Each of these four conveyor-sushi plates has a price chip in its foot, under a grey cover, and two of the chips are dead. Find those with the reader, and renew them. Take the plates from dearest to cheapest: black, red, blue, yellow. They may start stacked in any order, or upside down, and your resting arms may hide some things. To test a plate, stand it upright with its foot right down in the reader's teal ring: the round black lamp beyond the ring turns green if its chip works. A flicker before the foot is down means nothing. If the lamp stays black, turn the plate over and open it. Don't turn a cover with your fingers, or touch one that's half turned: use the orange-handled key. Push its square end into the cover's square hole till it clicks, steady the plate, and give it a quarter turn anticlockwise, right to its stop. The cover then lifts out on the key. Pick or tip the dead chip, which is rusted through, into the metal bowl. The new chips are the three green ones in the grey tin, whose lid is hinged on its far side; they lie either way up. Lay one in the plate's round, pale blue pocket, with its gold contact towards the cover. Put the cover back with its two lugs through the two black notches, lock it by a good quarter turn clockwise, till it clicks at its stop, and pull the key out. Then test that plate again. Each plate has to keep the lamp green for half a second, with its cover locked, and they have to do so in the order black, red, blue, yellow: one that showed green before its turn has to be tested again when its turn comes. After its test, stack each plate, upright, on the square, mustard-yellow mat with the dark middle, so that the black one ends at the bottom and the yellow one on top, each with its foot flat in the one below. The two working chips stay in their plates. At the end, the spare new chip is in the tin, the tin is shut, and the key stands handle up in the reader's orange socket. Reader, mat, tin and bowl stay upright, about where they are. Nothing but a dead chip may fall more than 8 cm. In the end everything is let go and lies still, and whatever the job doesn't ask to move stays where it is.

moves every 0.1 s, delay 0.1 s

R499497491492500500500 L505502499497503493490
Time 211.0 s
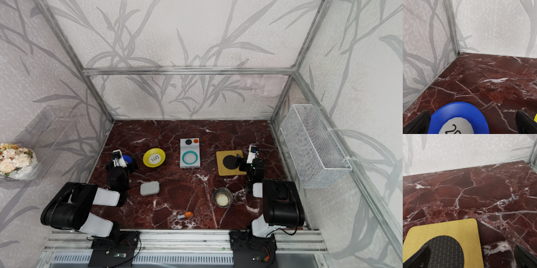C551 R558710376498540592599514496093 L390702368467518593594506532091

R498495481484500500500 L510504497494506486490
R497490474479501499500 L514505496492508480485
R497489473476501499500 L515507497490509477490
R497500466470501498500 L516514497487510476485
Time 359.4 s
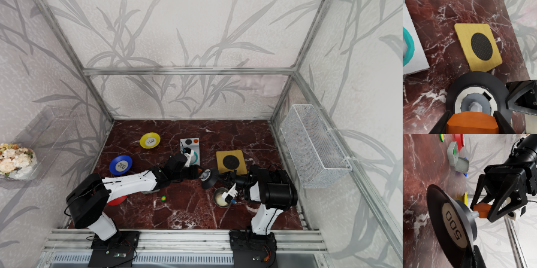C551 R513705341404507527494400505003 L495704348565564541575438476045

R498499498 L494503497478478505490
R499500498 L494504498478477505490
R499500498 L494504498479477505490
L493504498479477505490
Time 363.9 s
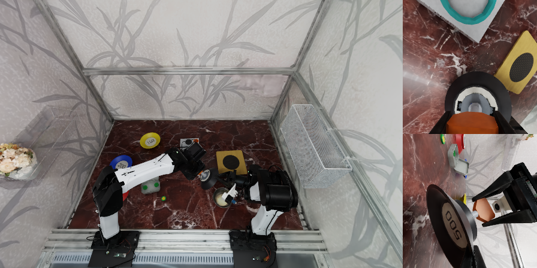C551 R513705341404507526493400503003 L494704347532591527571459557044

R499501499497500501497 L491500503
R499501498 L490499502
R499502497 L490500500499502503490
R499502496 L490501500499502503490
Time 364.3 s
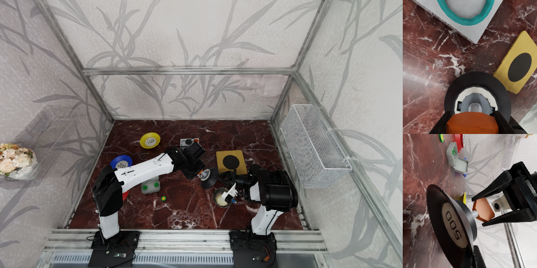C551 R513704342404507527494400504003 L494704348533591527571458557044

R499503496 L490501500499502503490
R499503496 L490501499499501503490
R499503496 L490502499499501503490
R499503496 L490501499499501503490
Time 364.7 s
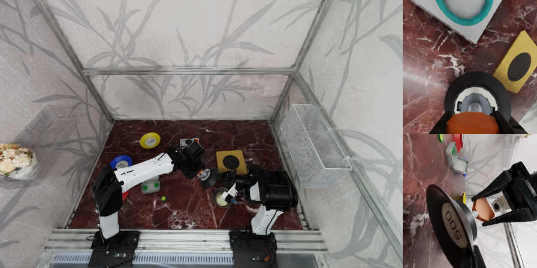C551 R513704342404507527494400504003 L494703348533591527571457556044

R499503496 L491502499499501503490
R500503497 L492501498499501503490
R500502499 L493501499
R501502499 L494500501
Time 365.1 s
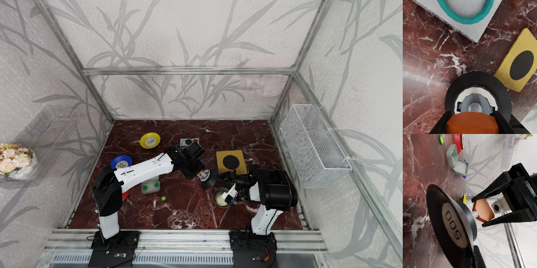C551 R513704341403507525494400505003 L494704347533591525573459555044

L495500501
R501502501 L496500501
R501502501 L496500502
R501502501 L496500502
R501502501 L496500502
R501502501 L496500502
R501501501 L497500502
R501501501 L497500502
R501501501 L497500502
R501501501 L497500502
R501501501 L497500502
L497500502
L497500502
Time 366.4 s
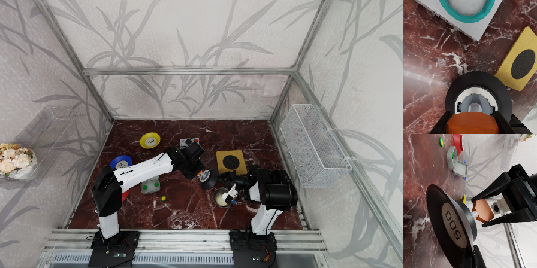C551 R513704340403507524494400505003 L494704347533591524573459555044

L498499502
L498499502
L498499502
L498499502
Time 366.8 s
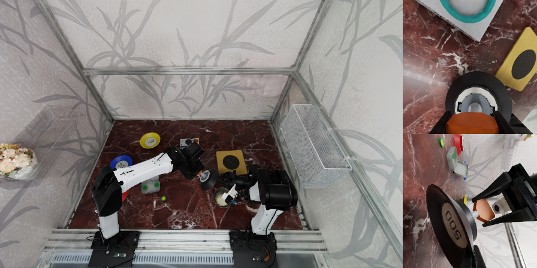C551 R513705340403507525494400506003 L493704347533591524573459555044

L498499502
L499498502501499500490
L501497501502498499490
L501498501
L501498501
hold
L502500499
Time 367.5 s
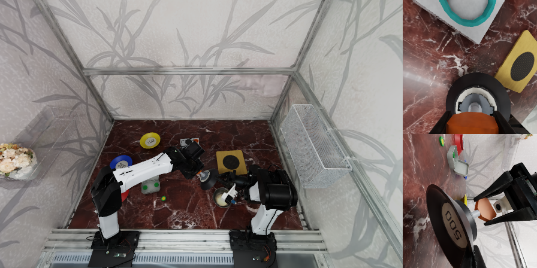C551 R513705341404507525494400506003 L493703347531591526572459555044

L503500499
L504501498
L505501499
L505501499
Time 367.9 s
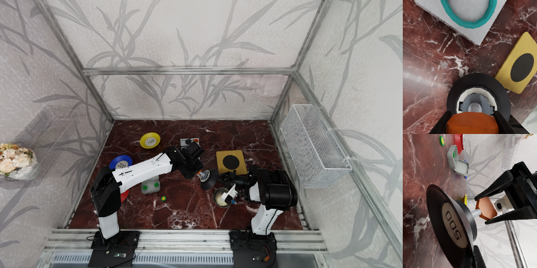C551 R513705341404507526494400506003 L492703347531591527572459556044

L505500499
L505500499
L504500499
L504500499
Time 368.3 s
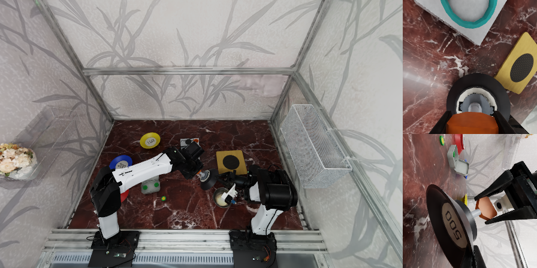C551 R513705341404507526494400506003 L492703347532591527572459556044

L503500499
L503500498
L502501498
L502501498
L502501498
L502500498
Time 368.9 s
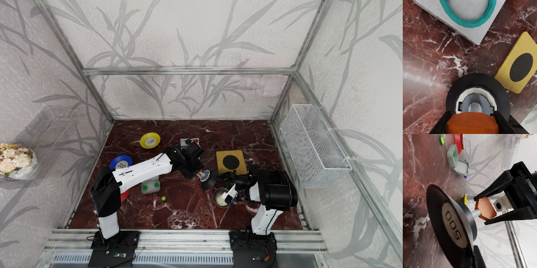C551 R513705341404507526494400506003 L493703347532591527572458556044

L501500498
hold
hold
hold
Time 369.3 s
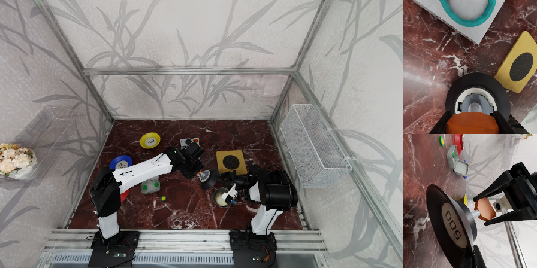C551 R513705341404507525494400506003 L493703347532591527572458556044

hold
L502499499
L503498499
L503498499
L503498500
L502498500
L502498500
L502498501
L502498501
L502498501
L502499501
L502500501
hold
